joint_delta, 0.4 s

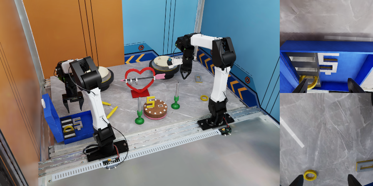R joints 8 95 82 -72 1 -52, 316 -263 131, 8 -1 -100, 87 -49 7, 65. L joints 18 106 80 -77 -7 16, 267 418 77, -24 4 -97, 4 -100 -5, 60. Camera -760 404 920, 75 -26 -60, -33 -94 0

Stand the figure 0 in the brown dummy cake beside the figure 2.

R340616544580491808501 L500500500500500500499
